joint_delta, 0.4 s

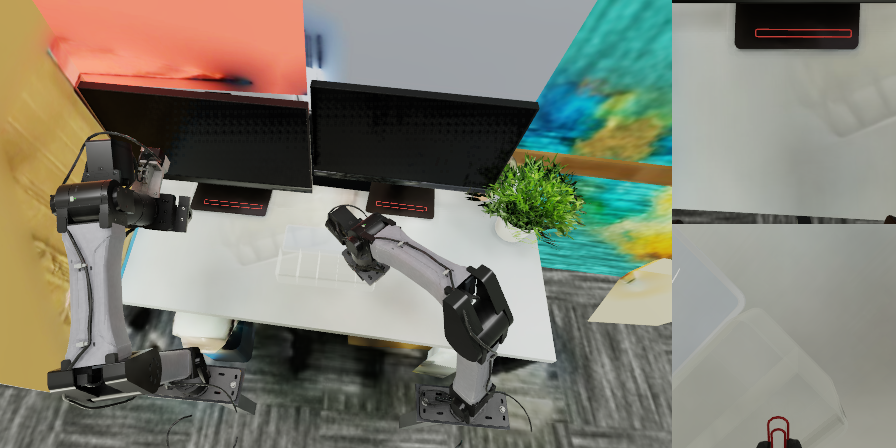R joints 45 110 88 -65 13 91, 286 -69 85, 18 -11 -98, -71 -70 -5, 8. L joints 13 76 99 -84 6 12, 274 359 305, 48 2 -88, 0 -100 -2, 91. Camera -107 -3 966, 51 2 -86, 8 -100 2

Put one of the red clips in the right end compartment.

R500504501492498501494 L500500500500500500501
